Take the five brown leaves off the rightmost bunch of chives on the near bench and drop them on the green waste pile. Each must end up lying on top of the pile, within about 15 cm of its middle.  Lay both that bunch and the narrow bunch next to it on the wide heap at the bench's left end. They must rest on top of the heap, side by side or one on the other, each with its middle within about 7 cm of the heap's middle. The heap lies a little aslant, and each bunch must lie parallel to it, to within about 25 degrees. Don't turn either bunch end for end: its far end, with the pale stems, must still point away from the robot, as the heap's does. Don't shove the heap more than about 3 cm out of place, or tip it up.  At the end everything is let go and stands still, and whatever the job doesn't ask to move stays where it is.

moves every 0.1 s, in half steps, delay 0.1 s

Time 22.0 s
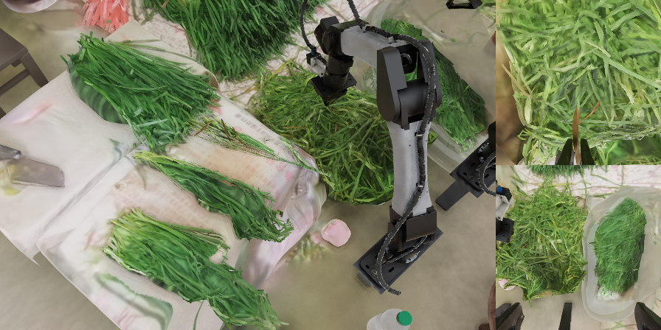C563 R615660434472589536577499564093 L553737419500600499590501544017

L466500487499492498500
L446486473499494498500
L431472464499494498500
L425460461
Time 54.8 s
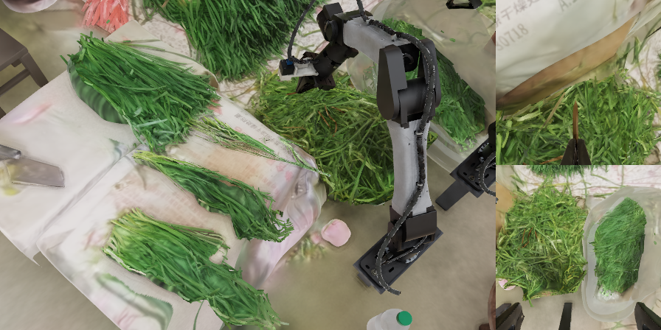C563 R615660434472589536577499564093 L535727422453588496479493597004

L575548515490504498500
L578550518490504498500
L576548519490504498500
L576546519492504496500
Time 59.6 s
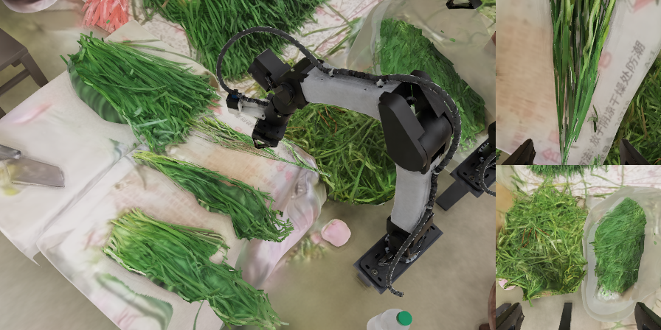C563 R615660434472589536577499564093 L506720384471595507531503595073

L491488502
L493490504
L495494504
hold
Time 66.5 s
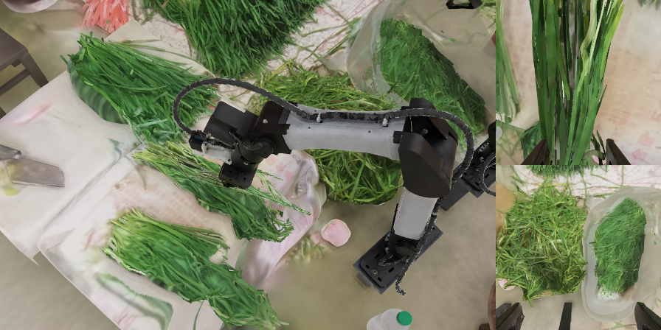C563 R615660434472589536577499564093 L486708348467594510534502594050

L457516434500512494500
L459522435501512492500
L462522436502512493500
L462522436502512493500
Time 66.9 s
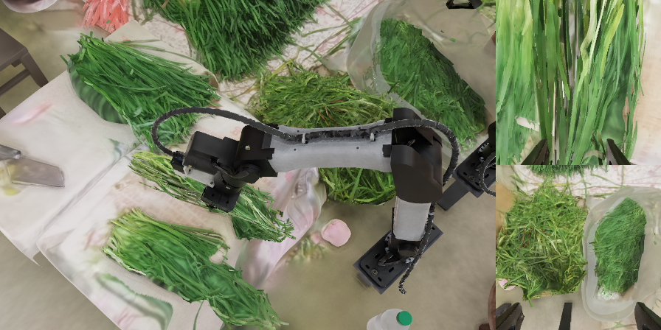C563 R615660434472589536577499564093 L478709336468594510536502593050

L460524434503510495500
L462528436503510495500
L463534437503510495500
L464538439505512493500
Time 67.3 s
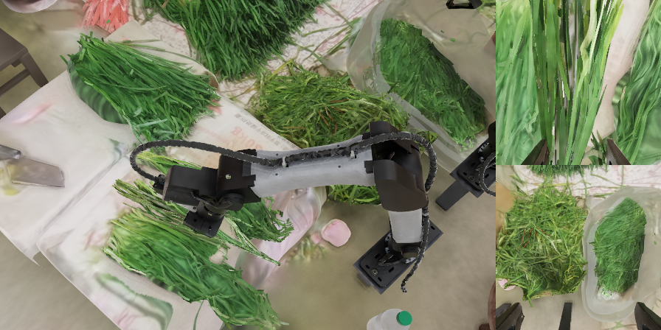C563 R615660434472589536577499564093 L470712324468594510538503592050

L463542440505512493500
L464550444506512495500
L468558446506510495500
L476558462506508495500
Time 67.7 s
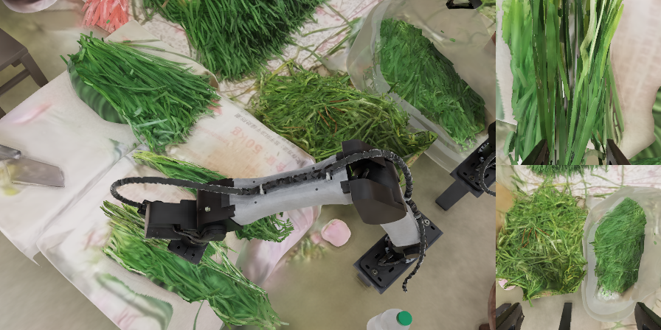C563 R615660434472589536577499564093 L464717314470595511541503591050

L479554475506506498500
L485542492507506499500
L490532501508504501500
L493522504508504501500
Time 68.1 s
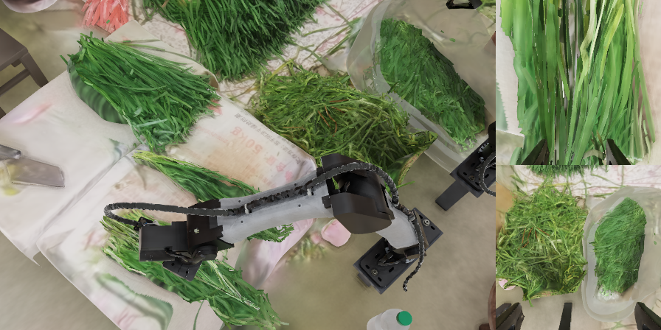C563 R615660434472589536577499564093 L461724310471595511543502590050

L497520503507502499500
L501520502506500498538
L503522503507500496538
L505522503506500495523
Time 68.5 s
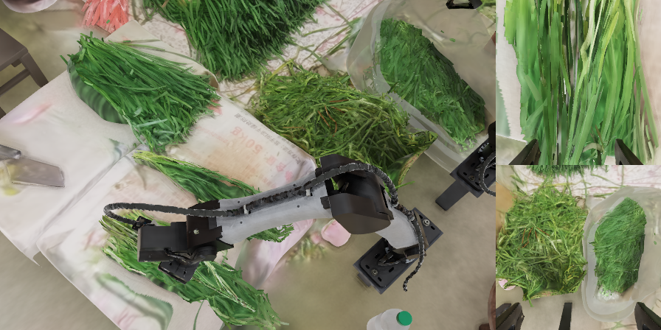C563 R615660434472589536577499564093 L460723310469594511544504590086

L510524502508500494500
L511524501506500492500
L511522501504500492500
L510498502502500493500
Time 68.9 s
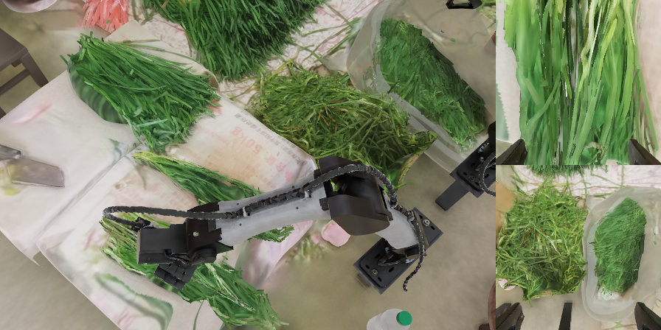C563 R615660434472589536577499564093 L460725310470594514544501590086

L508470504
L504438502
L501416502
L508420519
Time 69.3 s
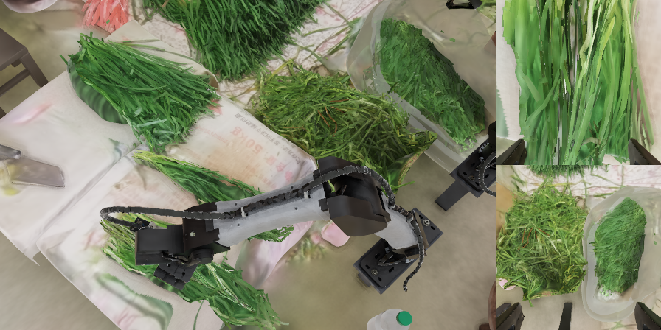C563 R615660434472589536577499564093 L460721310471595514544500590086

L518432537
L527450563500502497500
L525450583500504500500
L520450595
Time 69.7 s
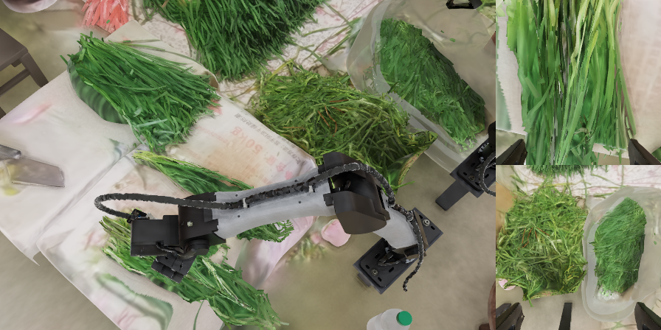C563 R615660434472589536577499564093 L461716316474595516546498589086

L522456591
L524472584497498503500
L520480580495496504500
L516480578495496504500
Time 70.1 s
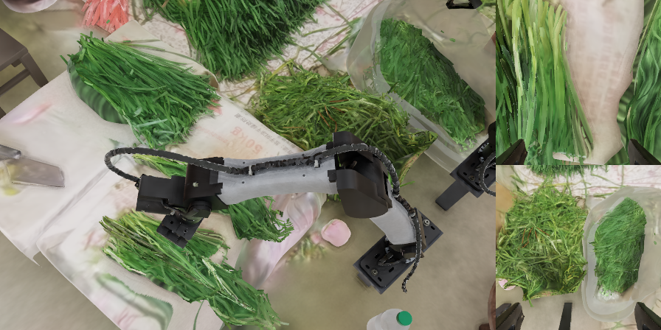C563 R615660434472589536577499564093 L464715332476595518550496587086

L513480578495494507500
L511478575496494508500
L507478549496494508500
L505478540496494508500
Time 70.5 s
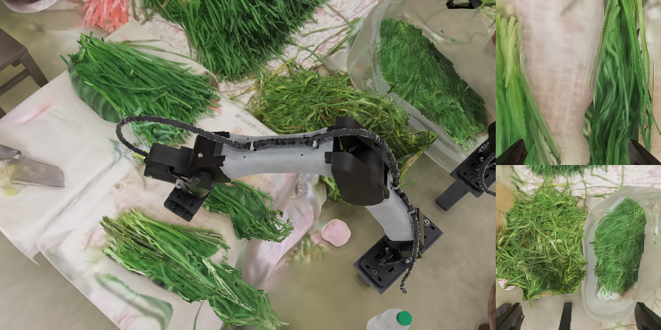C563 R615660434472589536577499564093 L466717346477596518552497586087

L504480536496494508500
L504482533496494508500
L504486530496494508500
L505486522495496507500
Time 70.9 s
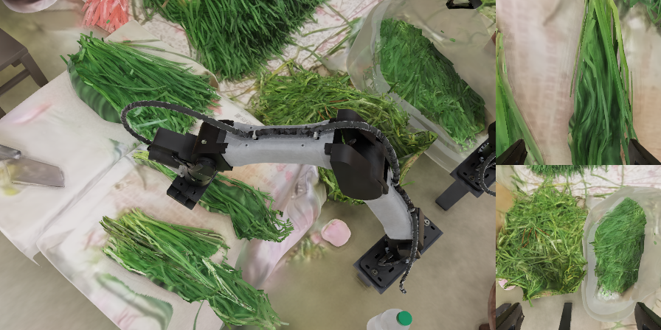C563 R615660434472589536577499564093 L466717351475595518551497586087

L504486517495496507500
L502484514497494505500
L503486516497496505500
L502488514497496505500
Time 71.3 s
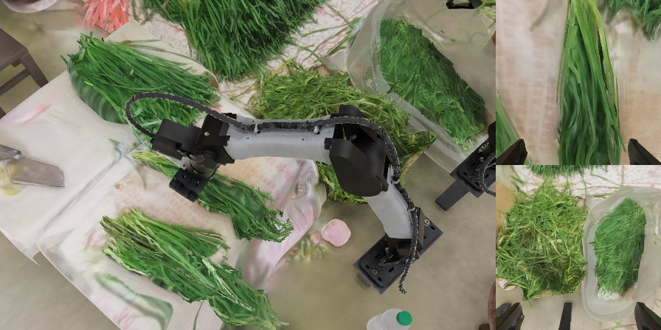C563 R615660434472589536577499564093 L467717354475595518551497586087

L503490519497496505500
L503492519497496505500
L503492513495496504500
L502494506495496504500
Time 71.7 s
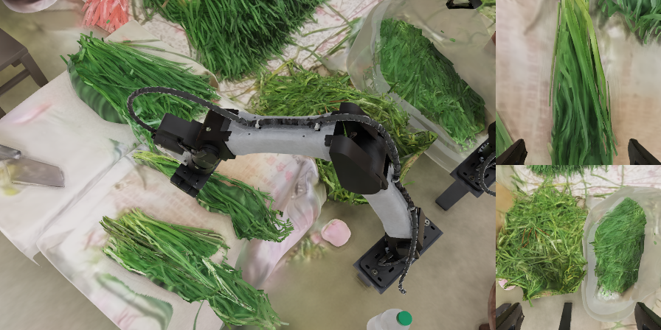C563 R615660434472589536577499564093 L467717357474595518552497586087

L500494500495496504500
L500494497495496504500
L502494499495496504500
L502494499495496504500
L503494500
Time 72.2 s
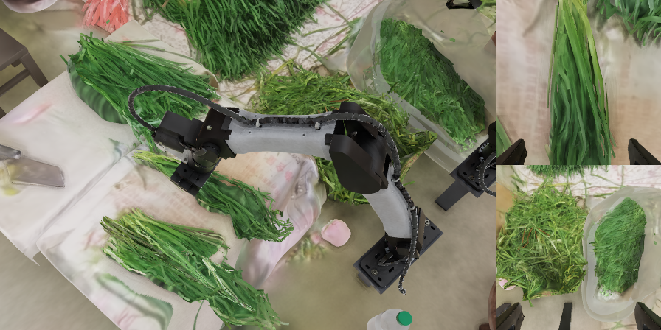C563 R615660434472589536577499564093 L467717357474595517551498586087

L502490499
L500488500
L499486498
L499486498
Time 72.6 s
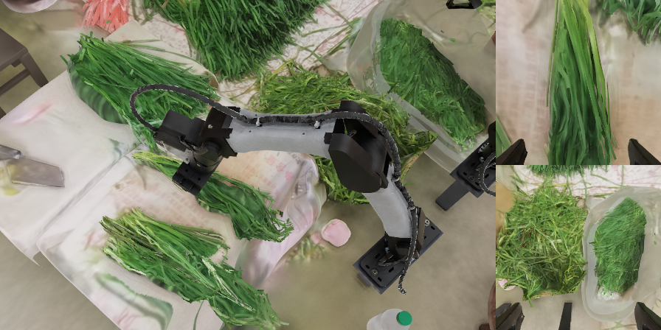C563 R615660434472589536577499564093 L468718357474595516550500587087

L500486500
L498488501
L500494500
hold
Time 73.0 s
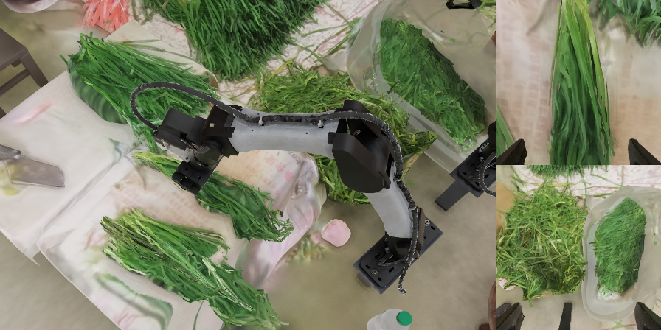C563 R615660434472589536577499564093 L467716357472595516550500587087

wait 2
L501520502
L500538503
L501558502
L497566503500498500500
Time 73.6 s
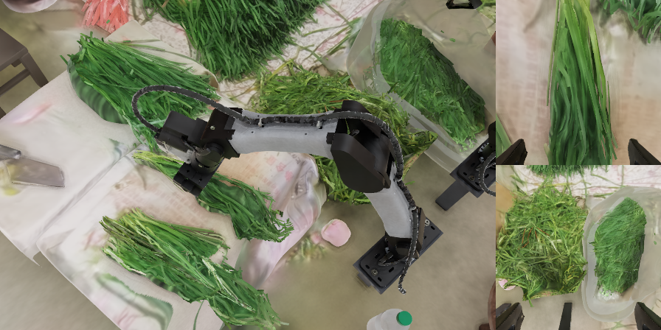C563 R615660434472589536577499564093 L468720357473595516550500587087

L494568505
L491570505
L491566505
L494564505
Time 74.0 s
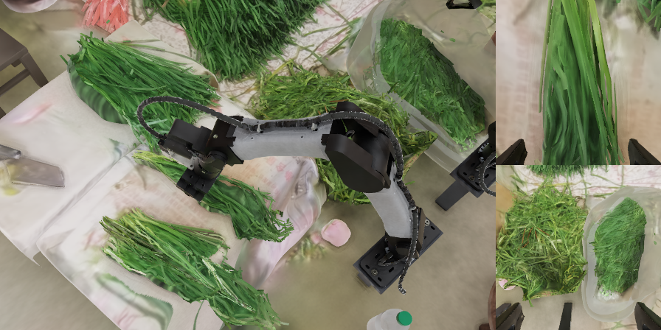C563 R615660434472589536577499564093 L468726357470594517549500587087

L497556503
L500546503498498494500
L501540502498498494500
L503540500496498493500
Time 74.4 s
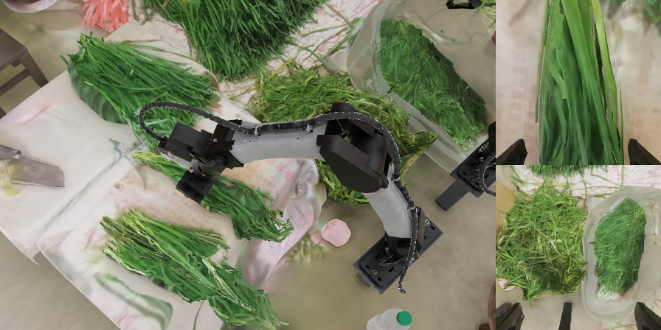C563 R615660434472589536577499564093 L467728357469594517549500587087

L504540499496498493494
L506540498496500493494
L506534498496500493488
L504522499499500496488
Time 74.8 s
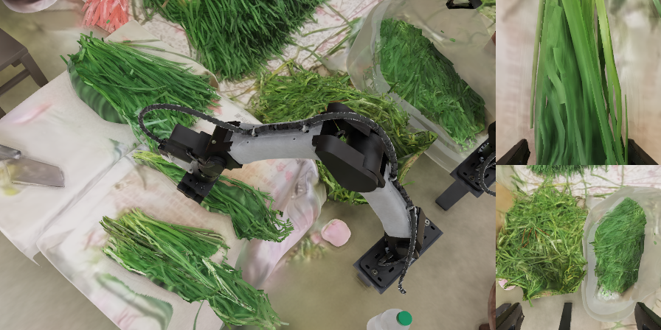C563 R615660434472589536577499564093 L467731357471594516549500587080

L501508502500500497488
L501500502500500500488
L500498500500500500488
L500498500500500500488
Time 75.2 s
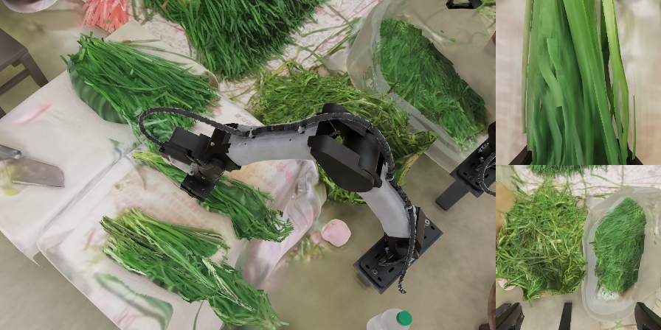C563 R615660434472589536577499564093 L468733357472595515548501588059

L501498502502500499488
L500498500500500500488
L498498501500502500488
L500498503502502499488
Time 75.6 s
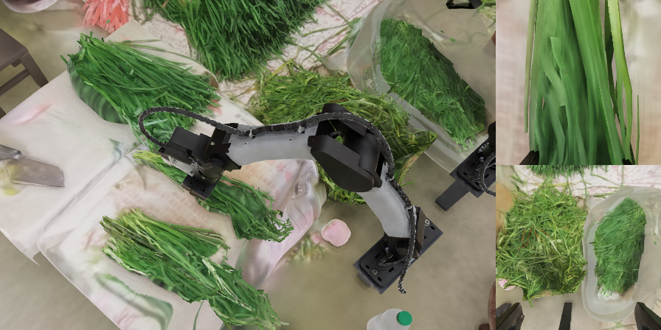C563 R615660434472589536577499564093 L468733357472595514548501588051

L500498503502502499494
L500498503502502499494
L503480500502502499494
L504462499502502499504
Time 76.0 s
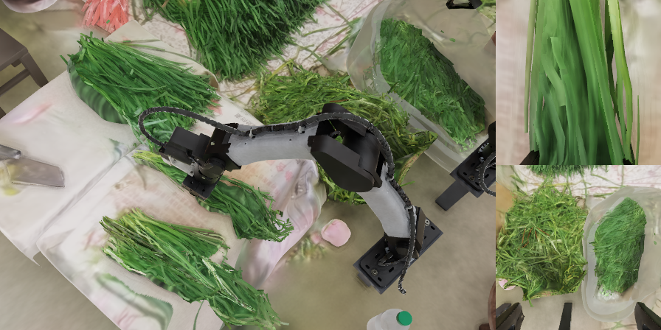C563 R615660434472589536577499564093 L468733357472595514548501588051

L512416495
L516374494
L512380495
L504396499503500510500
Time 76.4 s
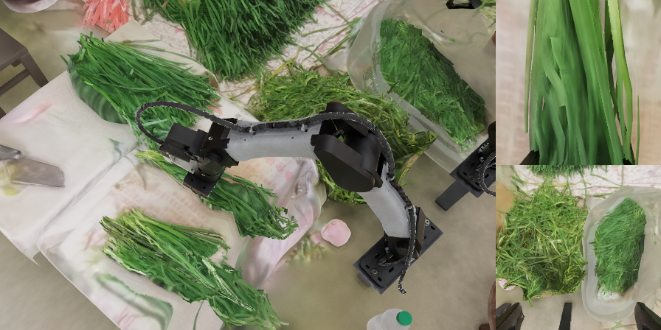C563 R615660434472589536577499564093 L470728357477596514548499587051

L502428499503500510500
L503454497501500507500
L499460498501500507500
L497460500502500509500
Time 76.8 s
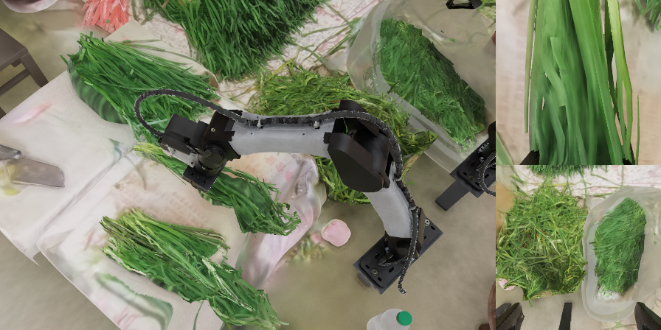C563 R615660434472589536577499564093 L471722356477596514549499587051

L493460501503500510500
L491464502503500510500
L493476501501500507500
L496494501
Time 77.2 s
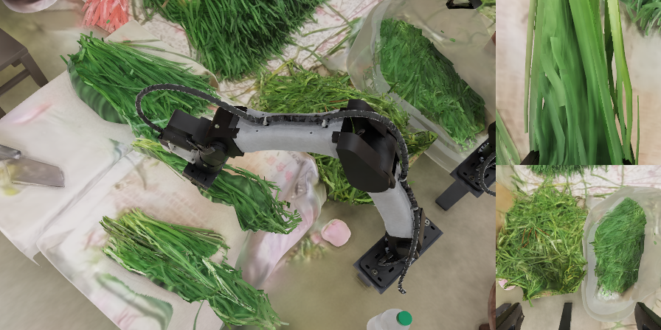C563 R615660434472589536577499564093 L470716356473595515549500587051

L496504501
L497506500
L496504498
L496506498
L497504500
L497506500
L497506500
L497506500
L498506501
L500506500
L500506500
L496492483
L490478466
L485468445500498497500
L485466423
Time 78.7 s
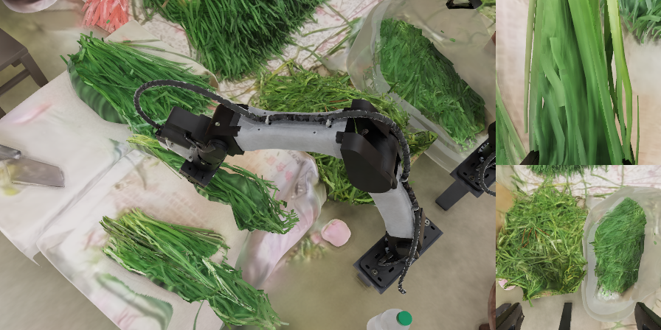C563 R615660434472589536577499564093 L467712354470594515549501587051

L489474412499496493500
L496484414501500492500
L497494419502502490500
L496500420502502490500
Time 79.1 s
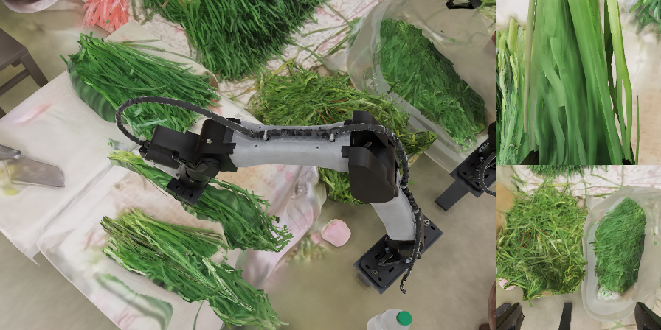C563 R615660434472589536577499564093 L463706339467594513545503589051

L493510420502502490500
L494518421502502490500
L495528423504504489500
L494536424505504491500
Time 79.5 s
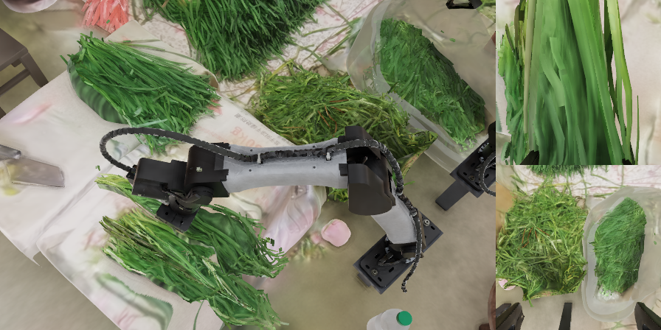C563 R615660434472589536577499564093 L459706325468594512543503590051

L493548433505504491500
L494560440505504493500
L496562461506504495500
L496560480506504498500
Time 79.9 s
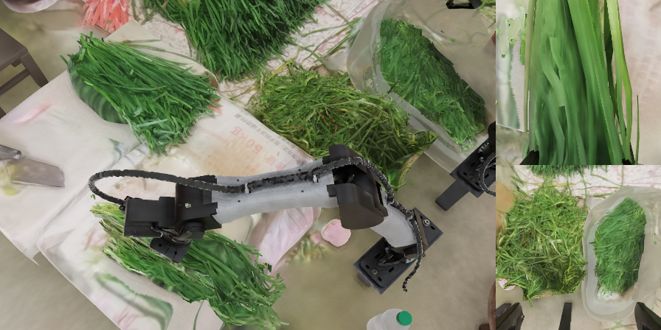C563 R615660434472589536577499564093 L457712314470595511542503591051

L503554495506504498500
L507550505506504495500
L508538504506504495500
L508528504506502495500
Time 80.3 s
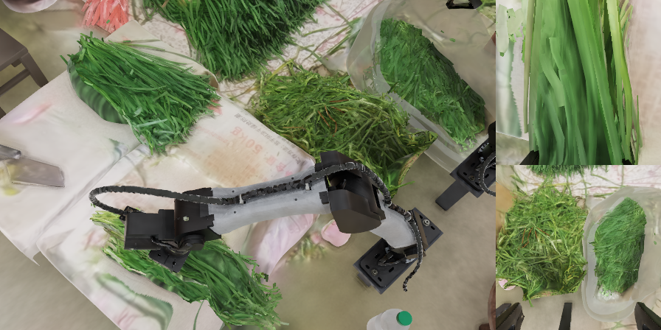C563 R615660434472589536577499564093 L456717312469594511543503590051

L511526504508502494537
L514526504506502492537
L514526504506500492522
L517526504506500492500
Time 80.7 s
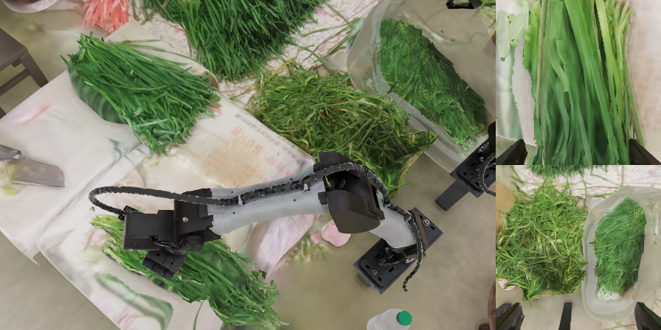C563 R615660434472589536577499564093 L455717312468594512544503590087

L515526503506500492500
L514522501504500492500
L508492501
L506466500
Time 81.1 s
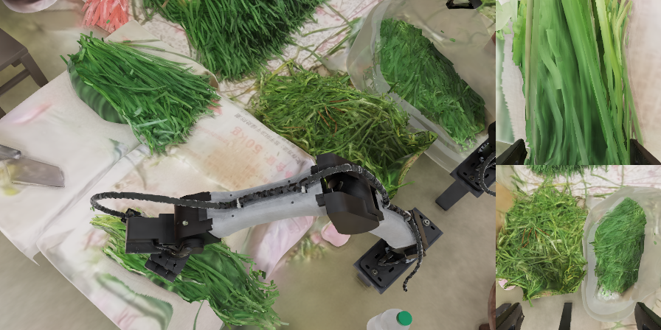C563 R615660434472589536577499564093 L457720313471595514544500590087

L504436502
L498414501
L516396494
L535386489
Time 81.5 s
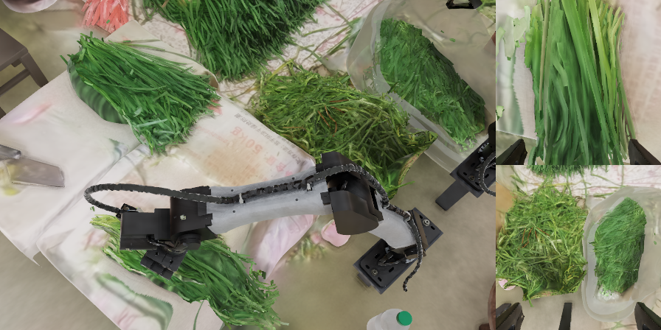C563 R615660434472589536577499564093 L455709313469594514544501590087

L539418491500500494500
L533442493
L527464501
L518464503
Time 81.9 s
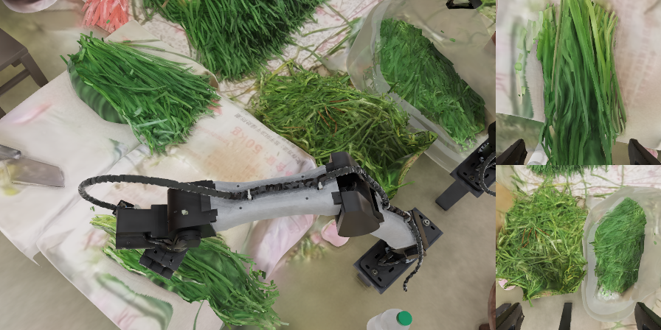C563 R615660434472589536577499564093 L458703311473595514543499590087

L511462504
L508462504
L504462502498500507500
L501464502498500507500
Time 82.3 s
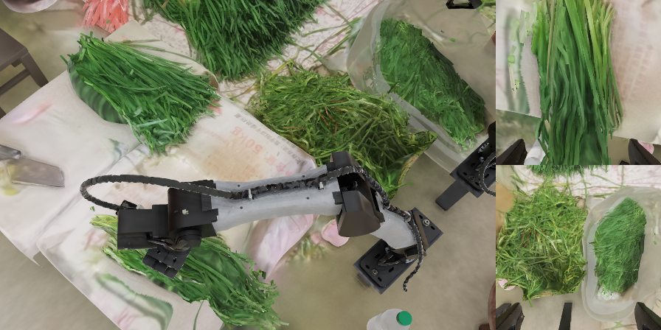C563 R615660434472589536577499564093 L460703311475596515544498590087

L498476501
L496490501
L498504501
L498508501
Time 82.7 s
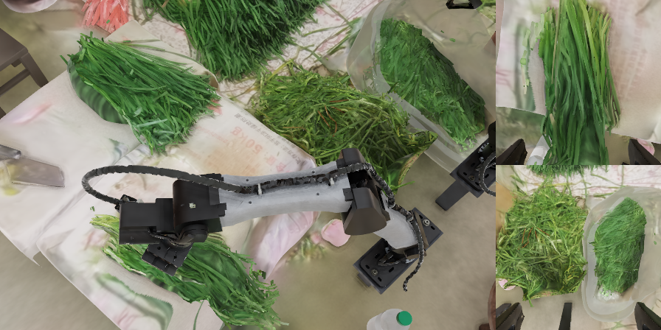C563 R615660434472589536577499564093 L460698311471595514544500590087

L498508501
L498508501
L499508498
L499508498
L499508498
L499508498
L499508498
L499506498
L499506498
L499506498
L499506498
L498506501
L498506501
L500506500
L499506498
hold
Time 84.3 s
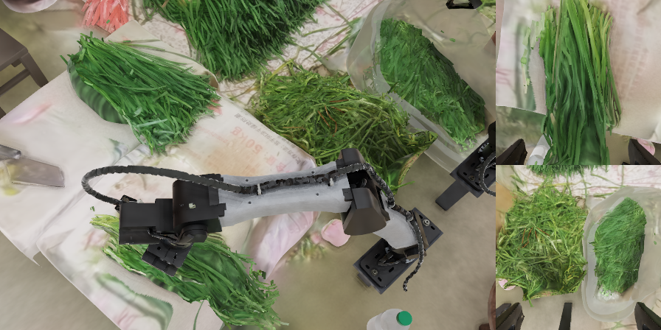C563 R615660434472589536577499564093 L460698311471595514543500590087

hold
hold
hold
hold
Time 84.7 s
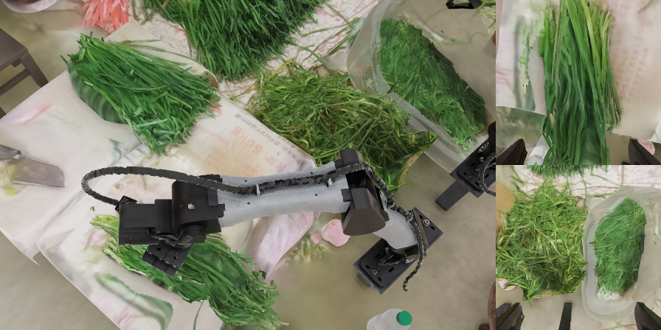C563 R615660434472589536577499564093 L460699311472595514543500590087

done
